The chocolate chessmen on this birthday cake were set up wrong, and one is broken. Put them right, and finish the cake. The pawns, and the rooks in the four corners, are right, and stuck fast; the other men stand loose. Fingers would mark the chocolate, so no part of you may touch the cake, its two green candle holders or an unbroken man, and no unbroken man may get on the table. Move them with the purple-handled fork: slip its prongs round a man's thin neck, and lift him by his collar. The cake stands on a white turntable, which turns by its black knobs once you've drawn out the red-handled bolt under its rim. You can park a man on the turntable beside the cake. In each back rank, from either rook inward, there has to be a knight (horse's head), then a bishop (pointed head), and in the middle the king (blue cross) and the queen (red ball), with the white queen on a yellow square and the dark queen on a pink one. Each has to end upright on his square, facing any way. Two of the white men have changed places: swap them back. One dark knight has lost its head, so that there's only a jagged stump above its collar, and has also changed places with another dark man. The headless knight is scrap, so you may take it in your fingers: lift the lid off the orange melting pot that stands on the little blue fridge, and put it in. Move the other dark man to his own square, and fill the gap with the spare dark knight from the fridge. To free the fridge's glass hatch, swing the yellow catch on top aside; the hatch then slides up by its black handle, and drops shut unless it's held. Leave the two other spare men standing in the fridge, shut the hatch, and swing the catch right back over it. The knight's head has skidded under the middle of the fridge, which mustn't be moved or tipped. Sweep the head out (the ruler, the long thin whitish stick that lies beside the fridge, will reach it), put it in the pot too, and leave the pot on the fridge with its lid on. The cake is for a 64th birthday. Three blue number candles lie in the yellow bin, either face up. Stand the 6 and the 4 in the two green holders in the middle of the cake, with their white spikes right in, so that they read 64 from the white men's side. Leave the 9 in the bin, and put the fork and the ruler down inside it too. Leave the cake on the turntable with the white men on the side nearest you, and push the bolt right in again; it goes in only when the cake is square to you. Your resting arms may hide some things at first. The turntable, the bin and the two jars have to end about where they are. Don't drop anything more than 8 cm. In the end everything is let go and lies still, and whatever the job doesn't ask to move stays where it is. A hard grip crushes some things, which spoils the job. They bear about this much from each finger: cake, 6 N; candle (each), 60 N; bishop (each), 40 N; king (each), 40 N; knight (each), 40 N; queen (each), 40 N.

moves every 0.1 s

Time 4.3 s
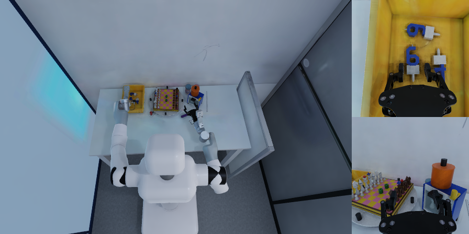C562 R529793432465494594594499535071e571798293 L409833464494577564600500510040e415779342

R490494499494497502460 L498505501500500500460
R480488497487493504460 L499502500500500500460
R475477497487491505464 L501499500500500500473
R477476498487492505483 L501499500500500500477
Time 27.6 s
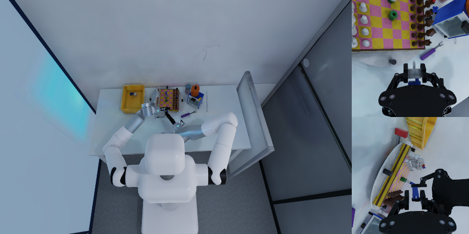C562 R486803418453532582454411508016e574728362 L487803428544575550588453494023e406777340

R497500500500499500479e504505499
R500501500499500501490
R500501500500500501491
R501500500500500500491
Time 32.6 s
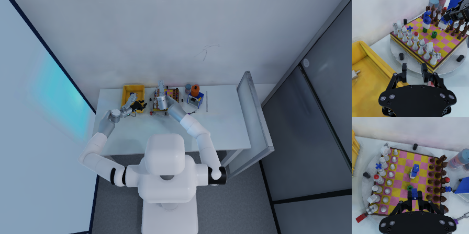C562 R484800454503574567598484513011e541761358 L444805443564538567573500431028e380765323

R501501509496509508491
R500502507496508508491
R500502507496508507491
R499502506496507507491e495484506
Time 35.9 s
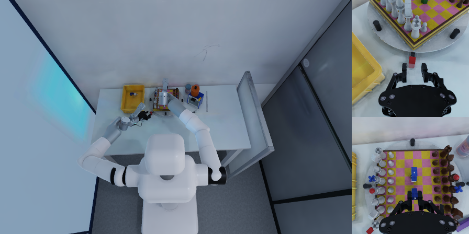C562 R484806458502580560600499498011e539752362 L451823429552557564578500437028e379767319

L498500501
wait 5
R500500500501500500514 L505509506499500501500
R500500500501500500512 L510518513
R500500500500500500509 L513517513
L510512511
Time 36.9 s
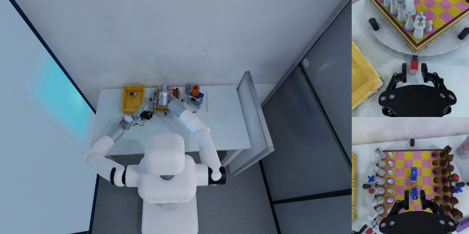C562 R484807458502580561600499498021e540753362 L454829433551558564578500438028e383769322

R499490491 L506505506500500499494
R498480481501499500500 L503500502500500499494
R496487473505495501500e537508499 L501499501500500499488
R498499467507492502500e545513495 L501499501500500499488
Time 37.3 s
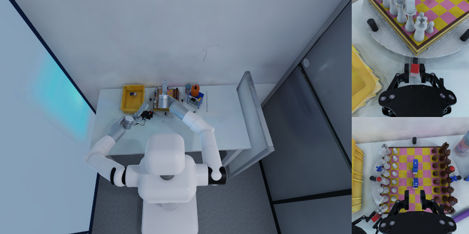C562 R483801450499577564600501502021e548755361 L454830434551558564578500438018e384770324

R502506464507490500500 L501499501500500500489
R500515466507490501500 L501499501500500500491
R499522469507490501500 L501499501500500500494
R500527470506491500500 L501499501500500500494
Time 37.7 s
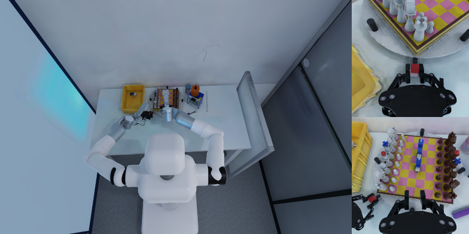C562 R484807438489569572599500515021e563762357 L454830434551558564578500438016e384770324

R501517481503495500500 L501499500500500500504
R500517484502495501500 L500499499
R500515487504495501500 L498499498
R502520485503495500500 L498499498
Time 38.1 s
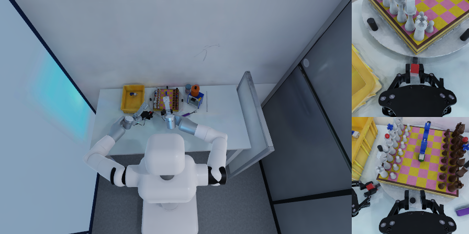C562 R484813432483565574597500523021e569766353 L454830434551558564578500438016e384770323

R500515488503496500500 L498499498
R501512490502497500500 L498499498
R500510491502497500500 L498499498
R501508493 L499499499
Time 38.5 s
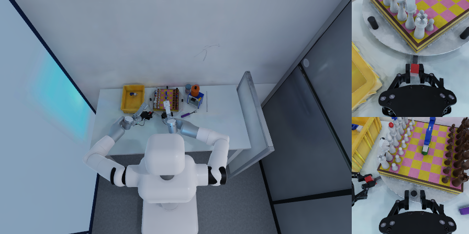C562 R484817428479562576596499527021e572768351 L454830433551558564578500438016e384770323

R500507494 L499499499
R500503497 L497499497
L495499495
L496499496
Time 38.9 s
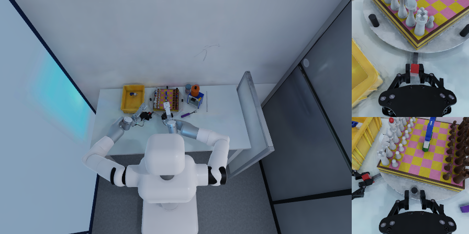C562 R484818428479562576596499527021e572768350 L452830432551558564578500438016e383769322

L497499497
L498499498
L499499499
hold
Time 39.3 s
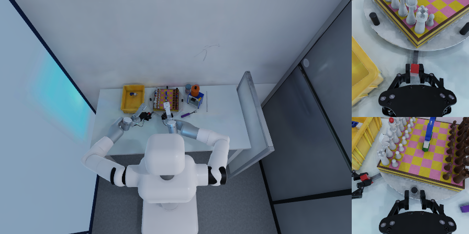C562 R484818427479562576596499527021e572768350 L452830432551558564578500438016e382769321

hold
hold
L500499500500500499514
L500499500500500500512
L499501499500500500509
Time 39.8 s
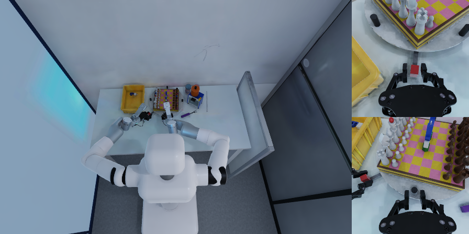C562 R484819427479562576596499527021e572768350 L452829432551557564578500438026e382769321

L499502499
L495495494
L490487488
L489482484
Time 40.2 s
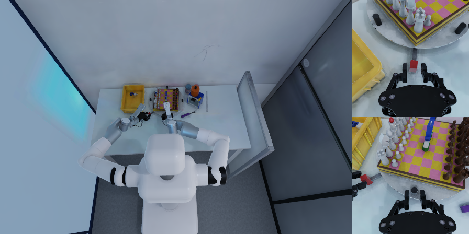C562 R484819427479562576596499527021e572768350 L449825428551557564578500438027e379767318

L492484483501500500500
L496489486
L498491488502499499500
L499491489
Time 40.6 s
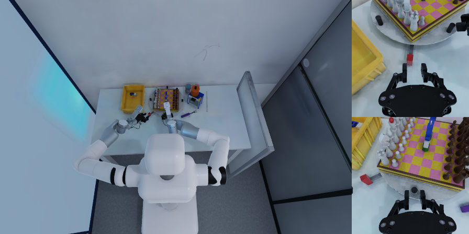C562 R484819427479562576596499527021e572768350 L448820423551556565579500438027e375763313

L499494489501500499500
L499494493
L499495494501499499500
L500495494
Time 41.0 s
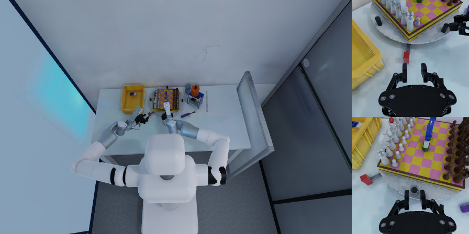C562 R484819427479562576596499527021e572768350 L448818420552554566579500438027e373761310

L500497494
L499496495501499499500
L499496496
L499499497
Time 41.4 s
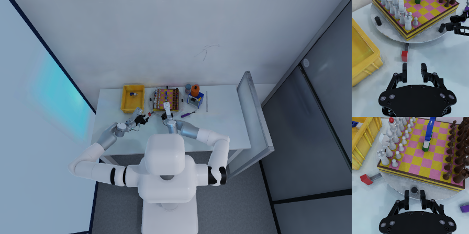C562 R484819427479562576596499527021e572768350 L447817418552553567579500439027e372759308

hold
hold
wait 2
R499506504501499501500
R498512508
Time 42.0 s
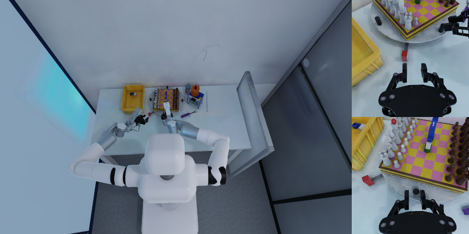C562 R483820428477561576596500528021e572769350 L447817418552553567579500439027e372759308

R500517509
R497516509
R488510506499505500500
R480504504499510499500
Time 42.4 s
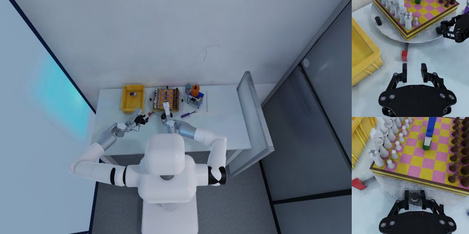C562 R482825432483562577597499523021e566770351 L447817418552553567579500439027e372759308

R470499503500510500500
R470499505500510501500
R473499507500512501500
R475499508500512501500
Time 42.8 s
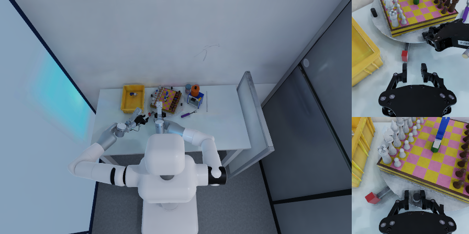C562 R471825434495561579600499506022e549772352 L447817418552553567579500439027e372759308

R483499505500506501500
R490499503499503500500
R495500505500504500500
R496497502
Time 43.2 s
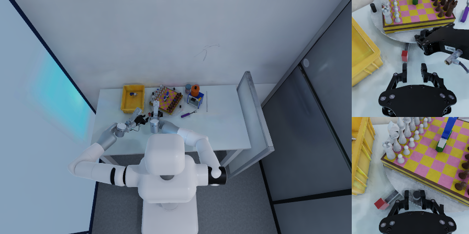C562 R467825435500561579600500501022e541772352 L447817418552553567579500439027e372759308

R500495499
R501485492
R501476487
R498482492
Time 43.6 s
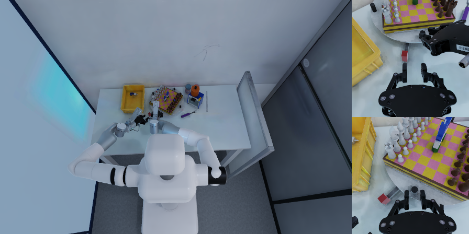C562 R468820431500561579600500500022e542772352 L447817418552553567579500439027e372759308

R498492499
R501498502
R501498502
R501498502
hold
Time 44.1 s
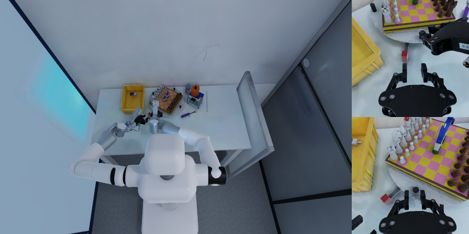C562 R467819431500561579600500500022e545772352 L447817418552553567579500439027e372759308

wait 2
R514497495500495500500
R527493491500489500500
R531493490500489500500
R529492488500489500500
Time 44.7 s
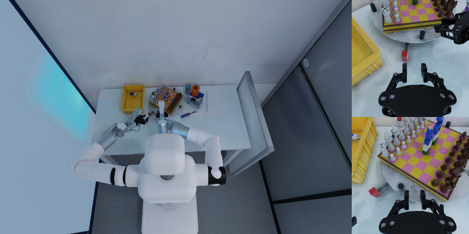C562 R477816429489562578599500513022e560771352 L447817418552553567579500439027e372759308

R529491487500487500500
R529492490500489500500
R530492491500488500500
R531491490500486500500
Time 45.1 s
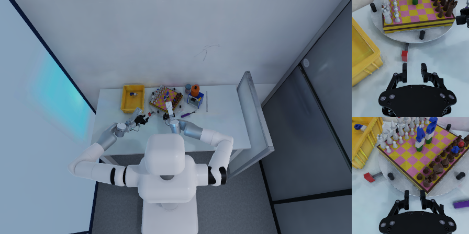C562 R489813425475562574595501532022e580766348 L447817418552553567579500439027e372759308

R529493494501490499500e538489483
R528496498501488499500e535488482
R530498499499484500500
R527499503500492499500
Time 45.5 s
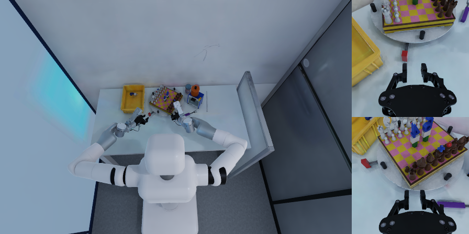C562 R501811424462562569588500548022e595760341 L447817418552553567579500439027e372759308

R522500511501492500500
R519505514500485501500
R531509528500487498500
R523511529500488498500
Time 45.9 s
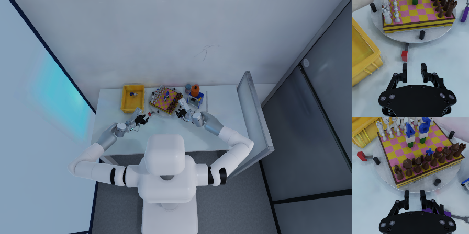C562 R508813431449561560576500565022e600754340 L447817418552553567579500439027e372759308

R517510527500491499500
R508506515500496500500
R505504512500496500500
R502506511500494500500
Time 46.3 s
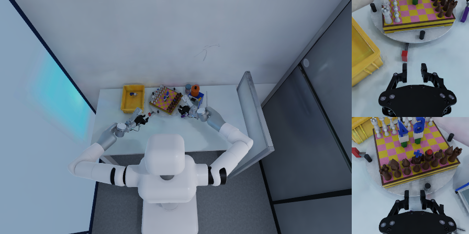C562 R512816438444562555570500571022e598752343 L447817418552553567579500439027e372759308

R506506514500495499500
R504505510500496500500
R503503509501497500500
R502504507500497500500
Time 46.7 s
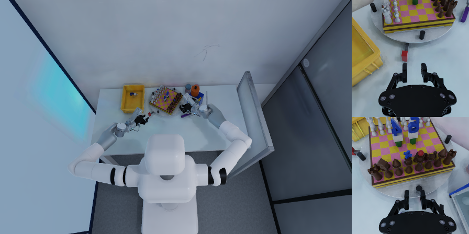C562 R514817442441561552566500575022e596752345 L447817418552553567579500439027e372759308

R501504506500497500500
R501503506500497500500
R501503505500497500500
R500502505
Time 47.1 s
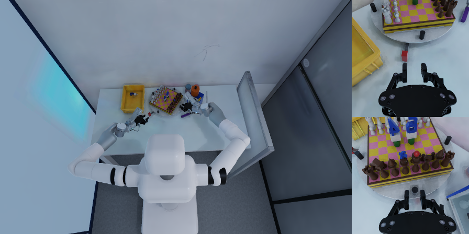C562 R515818445439561550564500577022e594751347 L447817418552553567579500439027e372759308

R499502502
R498502499
R498501499
R498501499
R498501499
R498501499
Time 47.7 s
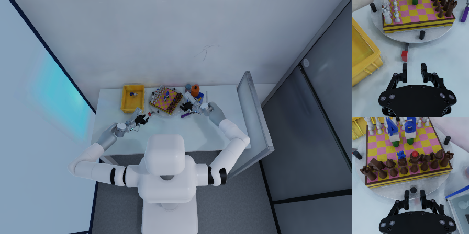C562 R515818445439561550563500577022e593752347 L447817418552553567579500439027e372759308

R498501499
hold
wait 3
R497506502
R494512505
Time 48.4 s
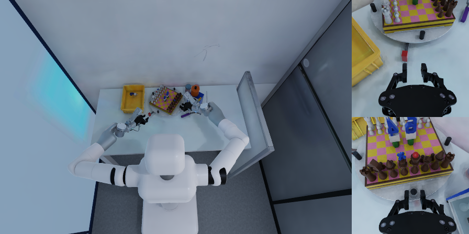C562 R514819446439561550563499578022e592752348 L447817418552553567579500439027e372759308

R492517505
R493518504
R489511493499505499500
R485505482499510499500
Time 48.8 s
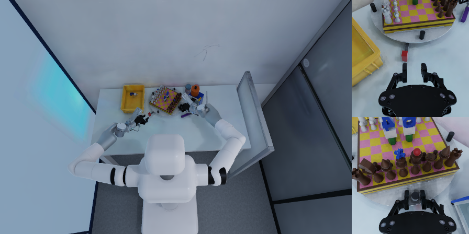C562 R511824447443562554568498573022e589755348 L447817418552553567579500439027e372759308

R478501474499510501500
R476501474499511502500
R475501476499511501500
R474501478499512501500
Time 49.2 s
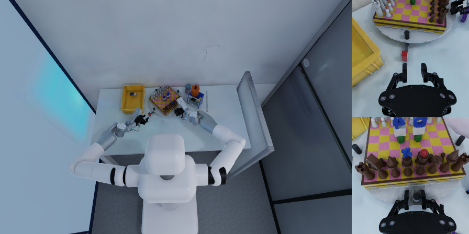C562 R504825439454562564581498559022e590760345 L447817418552553567579500439027e372759308

R470500480500512502500e486524495
R468500481500511502500
R467501484499511502500
R468501488499512501500
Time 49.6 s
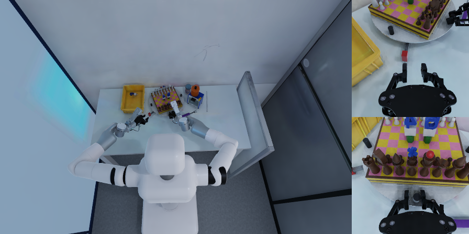C562 R494825433467561572590498543022e582769345 L447817418552553567579500439027e372759308

R467500491499512501500
R466500493499512502500
R468501497499513501500
R469502499499513501500
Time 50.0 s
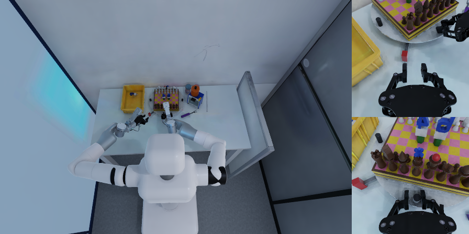C562 R482824432482561577597499524022e565775347 L447817418552553567579500439027e372759308

R469501502499513501500
R470501505499513501500e449509500
R472502508500513501500e447504499
R475503507499512501500
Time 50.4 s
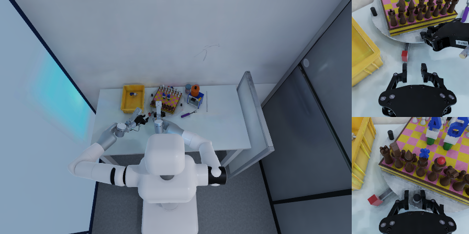C562 R470824434496561579600499505022e546778347 L447817418552553567579500439027e372759308

R484502505499507500500
R491499504500504500500
R495500505500505500500
R498499501500503500500
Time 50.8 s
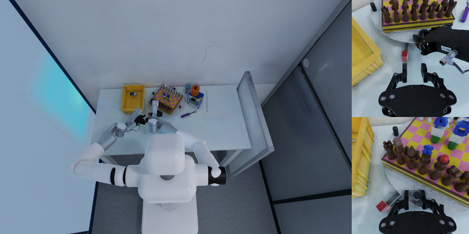C562 R466825436502561579600499498022e536776347 L447817418552553567579500439027e372759308

R500497498
R502487492
R501478486e511498504
R499485491e508497504
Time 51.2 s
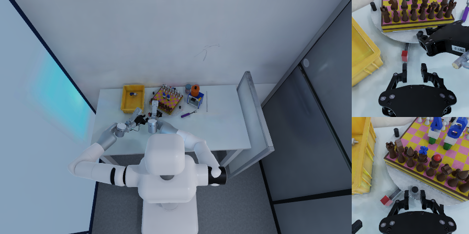C562 R466819432502562579600499498022e538776348 L447817418552553567579500439027e372759308

R500493499
R502500501
hold
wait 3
R515497495501502500500
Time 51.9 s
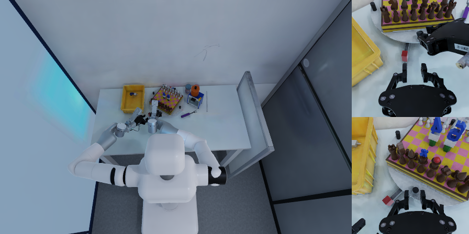C562 R467818432502561579600499497022e539776348 L447817418552553567579500439027e372759308

R529494491502504500500
R533495489502505500500
R532494489502505500500
R532494489502504500500
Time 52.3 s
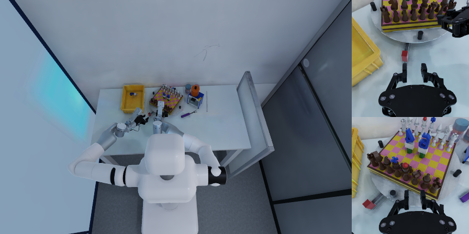C562 R481813429508556582600498491022e546783341 L447817418552553567579500439027e372759308

R531503484498505502500
R534497491501506500500e506521470
R535496495501506501500
R535497497501505501500
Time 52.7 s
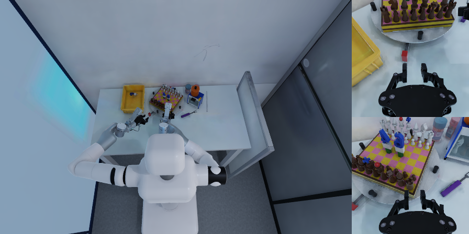C562 R494812427514555582599498484022e549792330 L447817418552553567579500439027e372759308

R535493502502506500500
R535492505502506499500e507507487
R533493506502505500500
R534494508502505500500
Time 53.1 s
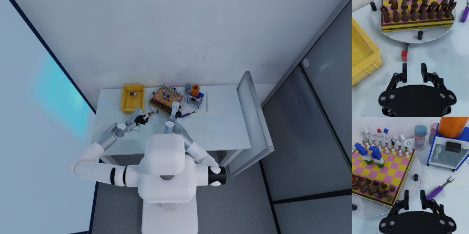C562 R508808429521552583597498477022e553794326 L447817418552553567579500439027e372759308

R535492510503505500500
R533491511503505500500e501505490
R533490512503505499500e496506489
R531494510501505501500
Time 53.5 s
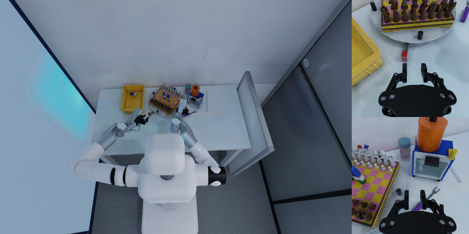C562 R521804434527548583596498470022e556795324 L447817418552553567579500439027e372759308

R532493511502505500500
R534491513502505499500
R533490513503505499500e498501498
R531491512503505500500e495502497
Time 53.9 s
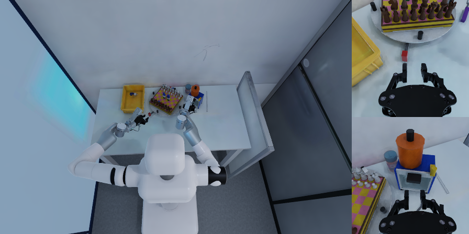C562 R534800440533544584593499464022e558794324 L447817418552553567579500439027e372759308

R518499505500504501500
R516498505500503500500
R515496506501502500500
R516496506501502500500e497501499
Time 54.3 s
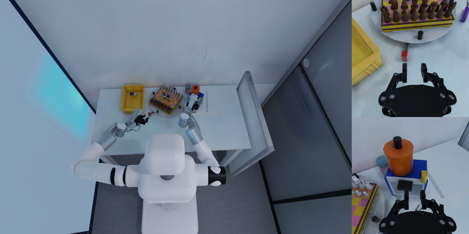C562 R540798442535543583592499461022e558794324 L447817418552553567579500439027e372759308

R514497505501502500500e494502498
R510500503500502500500
R508501502
R507500503500502500500
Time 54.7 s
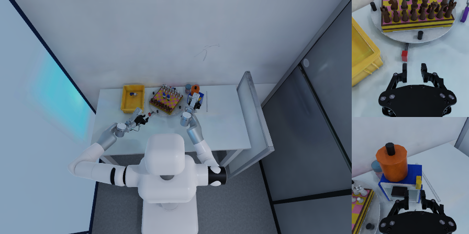C562 R544798444537543582591499459022e557794324 L447817418552553567579500439027e372759308

R508498503
R509498503
R508498502
R505499501e495502498
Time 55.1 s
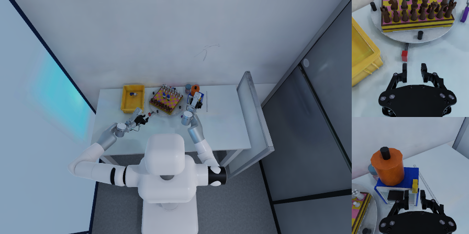C562 R546797445538542582591499458022e557794325 L447817418552553567579500439027e372759308

R502500501e494502498
R499503499
R501502499
R501502499
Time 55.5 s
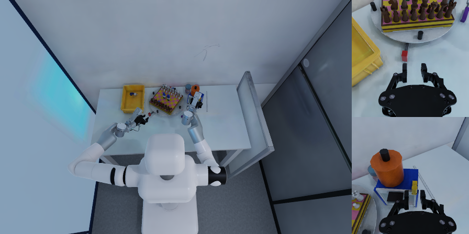C562 R547797445538542582591499458022e556794325 L447817418552553567579500439027e372759308

R500502499
hold
hold
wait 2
R502502504 L515499501500501500500
